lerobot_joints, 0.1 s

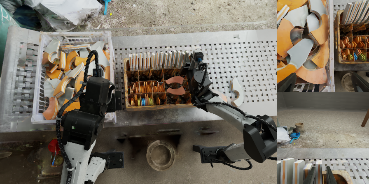R joints 28 104 56 37 29 4, 488 -140 192, 99 -2 -16, -1 -100 2, 20. L joints -16 78 100 -84 -8 -14, 276 254 311, 48 1 -87, 0 -100 -1, 94. Camera 139 141 914, 24 -3 -97, -5 -100 2
{"right_j1.pos": 28.4, "right_j2.pos": 104.0, "right_j3.pos": 56.0, "right_j4.pos": 37.4, "right_j5.pos": 28.9, "right_j6.pos": 3.7, "right_grip.pos": 21, "left_j1.pos": -16.2, "left_j2.pos": 77.7, "left_j3.pos": 99.6, "left_j4.pos": -84.1, "left_j5.pos": -8.1, "left_j6.pos": -14.1, "left_grip.pos": 100}

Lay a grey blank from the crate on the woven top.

{"right_j1.pos": 28.6, "right_j2.pos": 107.9, "right_j3.pos": 53.6, "right_j4.pos": 44.2, "right_j5.pos": 29.1, "right_j6.pos": 4.0, "right_grip.pos": 19, "left_j1.pos": -16.2, "left_j2.pos": 77.7, "left_j3.pos": 99.6, "left_j4.pos": -84.1, "left_j5.pos": -8.1, "left_j6.pos": -14.1, "left_grip.pos": 100}
